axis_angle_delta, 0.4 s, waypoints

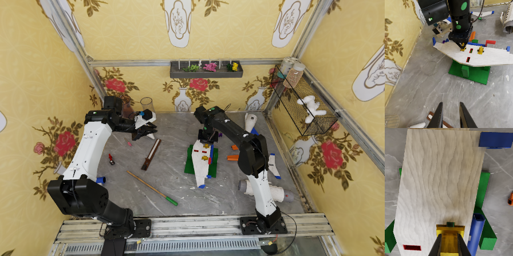R 376 -72 125, 2 3 -100, -15 -99 -3, 18. L 338 181 311, 29 -78 -56, -96 -19 -23, 19. Camera -109 17 849, 64 -1 -77, -2 -100 0

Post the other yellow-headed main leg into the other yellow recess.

right position: 0.2 -0.2 -0.6; rotation: 0.49 -0.17 -0.86 2.7; gripper: 0.3
left rotation: -0.26 0.96 -0.11 0.1; gripper: 2.0
